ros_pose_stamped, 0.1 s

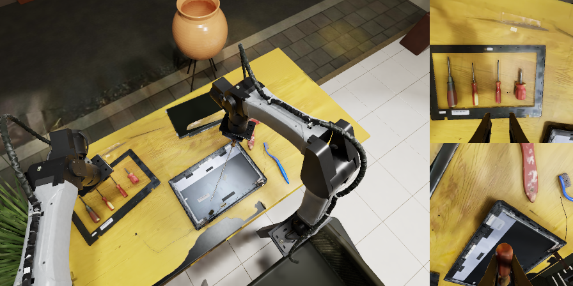R 346 -255 120, -2 -1 -100, -81 -59 2, 15. L 457 170 145, 29 2 -96, 20 -98 4, 22. Camera 117 -23 792, 34 -22 -91, -54 -84 0
right_pose: {position: {x: 0.3458, y: -0.2551, z: 0.1198}, orientation: {x: 0.892, y: -0.453, z: -0.006, w: 0.008}}
right_gripper: {position: 0.0149}
left_pose: {position: {x: 0.4567, y: 0.1705, z: 0.1448}, orientation: {x: 0.984, y: 0.104, z: 0.147, w: 0.004}}
left_gripper: {position: 0.0220}

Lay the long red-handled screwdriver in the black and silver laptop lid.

right_pose: {position: {x: 0.3219, y: -0.2442, z: 0.1051}, orientation: {x: 0.775, y: -0.631, z: 0.014, w: -0.010}}
right_gripper: {position: 0.0000}
left_pose: {position: {x: 0.4585, y: 0.1695, z: 0.1445}, orientation: {x: 0.984, y: 0.103, z: 0.148, w: 0.007}}
left_gripper: {position: 0.0226}
